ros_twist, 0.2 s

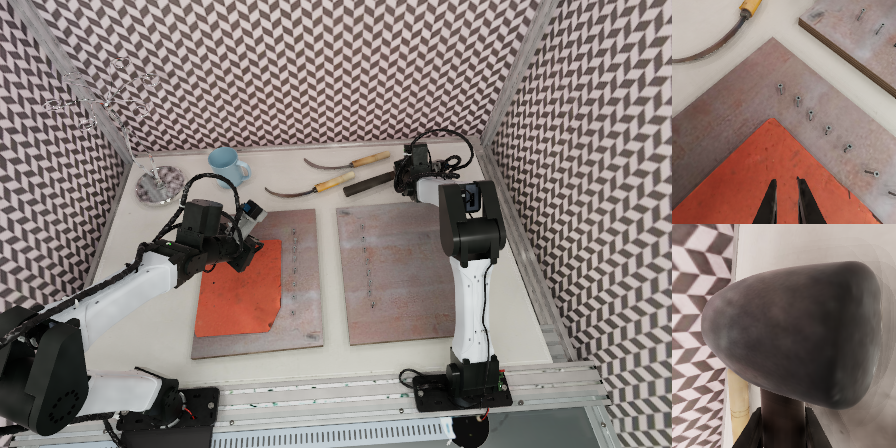R 608 -279 30, 77 -3 -64, -62 -25 -74, 24. L 327 129 121, 49 -49 -72, -70 -72 1, 14. Camera -97 -43 847, 54 -2 -84, -5 -100 -1

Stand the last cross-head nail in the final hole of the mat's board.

right_twist: {linear: {x: -0.002, y: 0.001, z: 0.001}, angular: {x: 0.00, y: -0.01, z: 0.00}}
right_gripper: {position: 0.000}
left_twist: {linear: {x: 0.000, y: 0.002, z: 0.001}, angular: {x: 0.00, y: 0.00, z: 0.00}}
left_gripper: {position: 0.013}
